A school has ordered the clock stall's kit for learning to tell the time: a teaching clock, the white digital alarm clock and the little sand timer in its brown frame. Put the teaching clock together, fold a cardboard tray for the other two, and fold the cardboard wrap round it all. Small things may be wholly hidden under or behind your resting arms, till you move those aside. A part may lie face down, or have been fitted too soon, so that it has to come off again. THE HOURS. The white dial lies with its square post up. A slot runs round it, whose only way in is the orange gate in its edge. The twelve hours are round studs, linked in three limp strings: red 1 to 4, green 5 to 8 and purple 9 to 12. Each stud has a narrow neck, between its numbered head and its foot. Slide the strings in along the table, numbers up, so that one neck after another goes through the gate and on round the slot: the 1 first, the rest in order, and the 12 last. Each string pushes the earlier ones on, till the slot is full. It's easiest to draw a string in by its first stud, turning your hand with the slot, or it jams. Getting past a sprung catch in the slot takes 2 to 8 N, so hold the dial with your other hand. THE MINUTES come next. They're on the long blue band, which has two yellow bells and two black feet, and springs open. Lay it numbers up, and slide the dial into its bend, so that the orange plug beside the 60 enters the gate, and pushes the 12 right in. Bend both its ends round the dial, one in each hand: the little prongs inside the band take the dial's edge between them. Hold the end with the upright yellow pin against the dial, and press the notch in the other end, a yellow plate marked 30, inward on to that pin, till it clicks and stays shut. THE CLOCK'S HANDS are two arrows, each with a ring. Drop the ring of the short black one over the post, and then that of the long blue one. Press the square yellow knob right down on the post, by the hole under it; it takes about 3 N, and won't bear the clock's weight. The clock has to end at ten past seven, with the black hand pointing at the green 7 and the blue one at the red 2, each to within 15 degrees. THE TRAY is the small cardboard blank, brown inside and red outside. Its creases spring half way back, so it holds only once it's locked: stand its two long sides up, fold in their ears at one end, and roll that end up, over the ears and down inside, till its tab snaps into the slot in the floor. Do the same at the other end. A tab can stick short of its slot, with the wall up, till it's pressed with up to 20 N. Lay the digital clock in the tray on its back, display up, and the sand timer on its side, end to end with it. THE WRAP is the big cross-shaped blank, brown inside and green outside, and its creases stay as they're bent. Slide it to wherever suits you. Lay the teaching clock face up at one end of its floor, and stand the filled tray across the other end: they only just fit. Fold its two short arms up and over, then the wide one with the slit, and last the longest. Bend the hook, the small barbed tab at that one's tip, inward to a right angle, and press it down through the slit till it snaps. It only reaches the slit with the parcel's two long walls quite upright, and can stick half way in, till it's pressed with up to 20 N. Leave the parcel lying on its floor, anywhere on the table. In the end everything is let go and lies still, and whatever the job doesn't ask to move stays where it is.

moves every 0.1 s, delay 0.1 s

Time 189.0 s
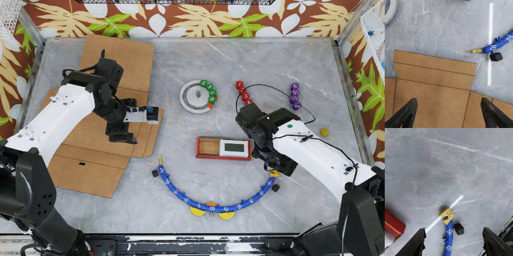C566 R564695308545589504569468435071 L456690331535594500497501400074

R547492480511521479494
R546492480512520479500
R546491481513519479495
R546490481513519479500
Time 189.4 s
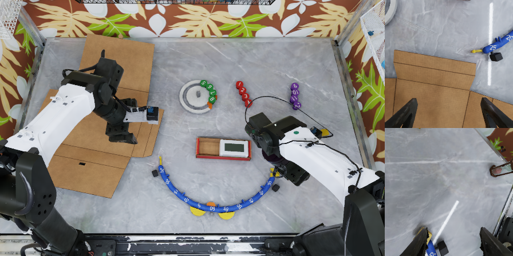C566 R576695303560580501548465420064 L456690331535594500497501400074

R546490482514518478495
R545489482514517478500
R544489482515516477500
R544489483516515477500
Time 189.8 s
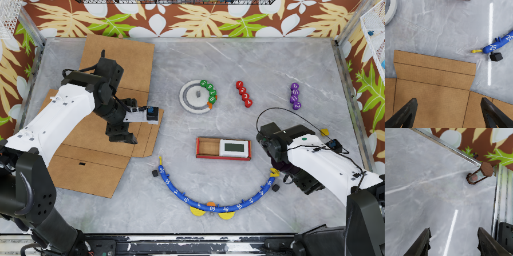C566 R589695296573569495525467409060 L456690331535594500497501400074

R543489484518513477500
R543490485519512477500
R539489488519510478500
R534489492517508479500
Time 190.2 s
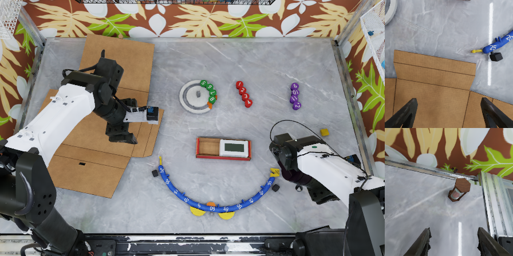C566 R601695290583555491505477403060 L456690331535594500497501400074

R528489495515505482500
R520490499511502486500
R517491499510501488500
R515491499508500488500
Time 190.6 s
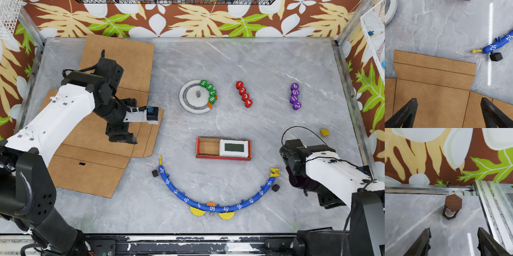C566 R608694288588546491496488401060 L456690331535594500497501400074

R515492496507501489500
R514492496506501489500
R513492497506501490500
R512492497505500490500
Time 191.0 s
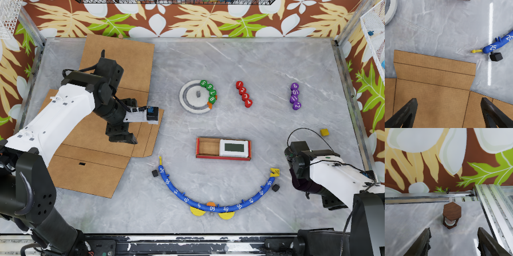C566 R611694286591541491493494400060 L456690331535594500497501400074

R512492497505500491500
R510492498504500491500
R507492499502499493500
R505492500500498494500
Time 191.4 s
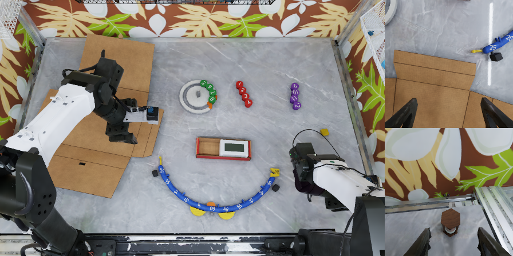C566 R613694286592538491490500400060 L456690331535594500497501400074

R504493498499498495500
R503493498499499495500
R503493498499499495500
R502494498499499496500
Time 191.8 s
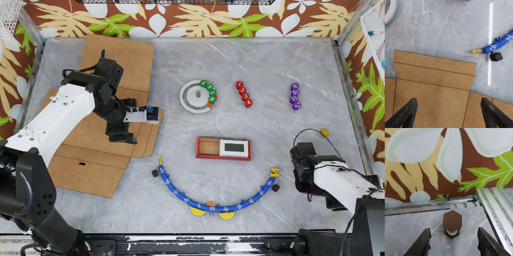C566 R614693286593536492491501400060 L456690331535594500497501400074

R502496497499499497500
R501498497
R500498499
hold
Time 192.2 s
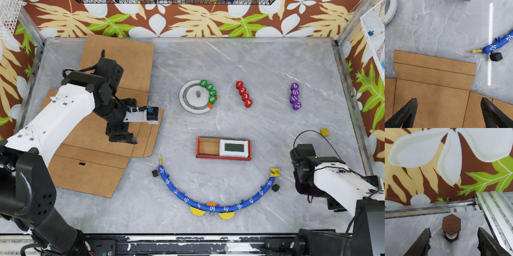C566 R614692285594534493492500400060 L456690331535594500497501400074

hold
hold
hold
hold
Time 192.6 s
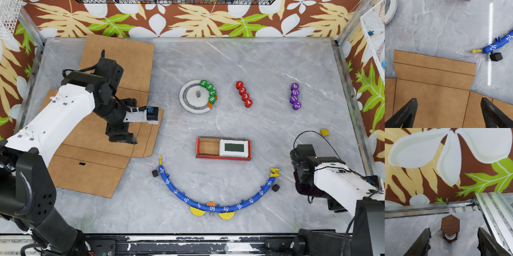C566 R615692285594533492492500400060 L456690331535594500497501400074

R505508501500501500500
R509514501501502500500
R509514501
R509515502
R508514505500500500500
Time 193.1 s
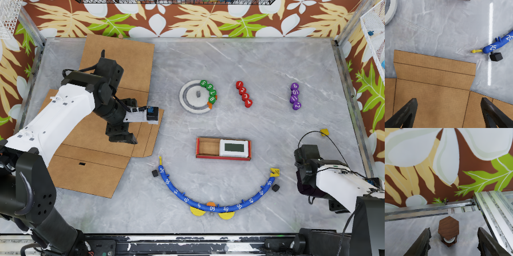C566 R617695285594534490489500401060 L456690331535594500497501400074

R508514504
R507513505
R505509503
R505508503501500499500
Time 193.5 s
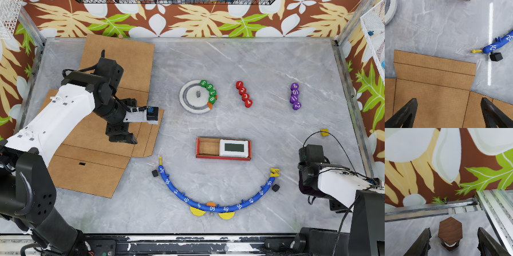C566 R619698285593534489489500401060 L456690331535594500497501400074

R506508503
R506509502
R505507501
R504506502
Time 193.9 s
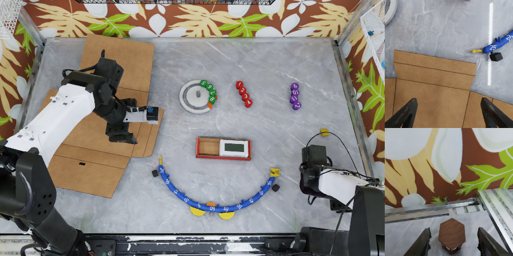C566 R620700285593534489488500401060 L456690331535594500497501400074

R503506502
R502505501
R502504501
R502503500
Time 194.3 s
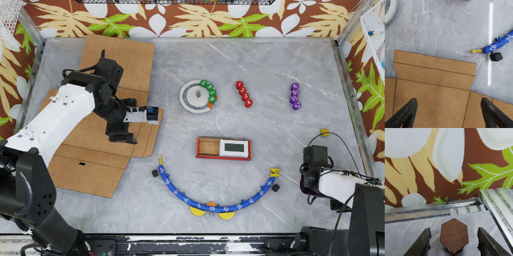C566 R621701286594534489489501401060 L456690331535594500497501400074

R501503499
R501502499
R501502499
R501502499499500500489
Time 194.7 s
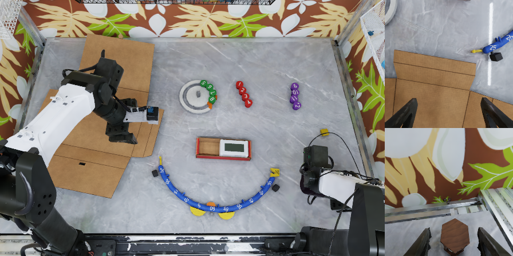C566 R621701286594533490489501401060 L456690331535594500497501400074

R501501500500500500489
R500501500500500500494
hold
hold
